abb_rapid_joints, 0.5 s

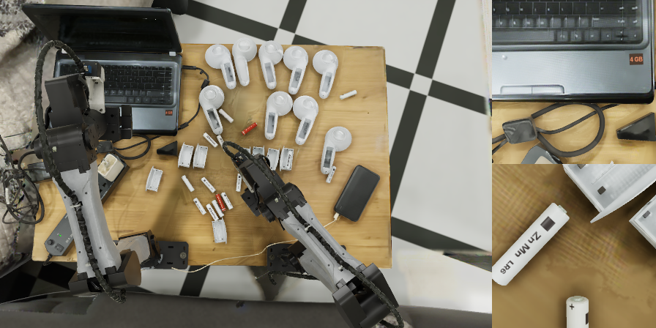R joints 38 59 33 -45 0 -2, 166 -71 57, 26 21 -94, 64 -77 0, 25. L joints 13 77 99 -84 5 12, 277 248 306, 48 2 -88, -1 -100 -2, 93. Camera -17 -50 1263, 20 1 -98, 2 -100 0
T_ROB_R: MoveAbsJ [37.5,59.0,32.9,-44.6,-0.4,-2.3], vmax, fine, tool0;
T_ROB_R: g_MoveTo 25.2;
T_ROB_L: MoveAbsJ [12.6,77.1,99.0,-83.7,5.0,12.2], vmax, fine, tool0;
T_ROB_L: g_MoveTo 93.2;

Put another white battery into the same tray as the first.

T_ROB_R: MoveAbsJ [36.1,53.6,31.2,-48.0,-1.1,-3.6], vmax, fine, tool0;
T_ROB_R: g_MoveTo 25.8;
